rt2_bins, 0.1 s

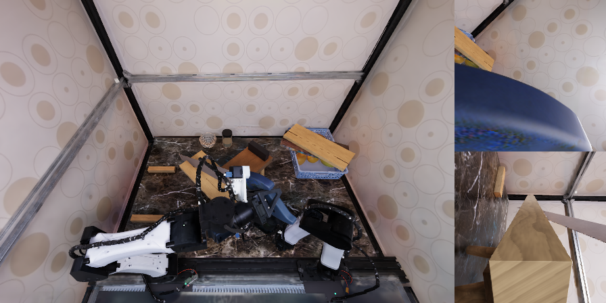R 236 48 139, 63 77 1, -1 0 100, 19. L 122 -49 430, 54 -84 -4, -50 -35 79, 28. Camera -121 74 891, 65 0 -76, -1 -100 -1

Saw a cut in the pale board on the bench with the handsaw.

0 128 128 128 128 128 128 255 120 121 133 129 127 126 255
